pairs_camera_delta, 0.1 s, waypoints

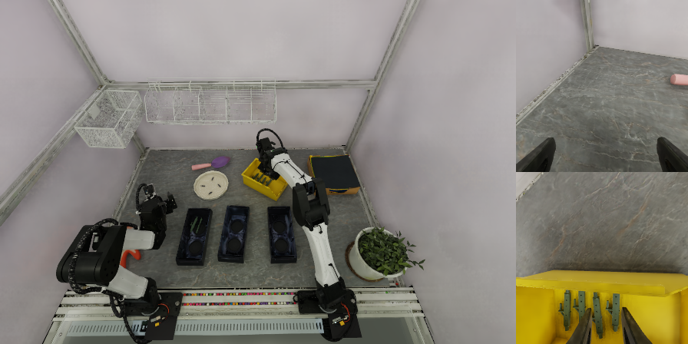R 61 4 1036, 6 23 97, 82 54 -18, 29. L -429 111 919, -39 -48 79, 92 -29 27, 92. Camera 877, -1 -63 -78

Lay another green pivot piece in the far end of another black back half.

R: position x=+0 y=+25 z=+27 rotation rx=-2.4 ry=+0.5 rz=-0.8 grip=+1 | L: position x=+0 y=+0 z=+0 rotation rx=+0.1 ry=+0.0 rz=+0.0
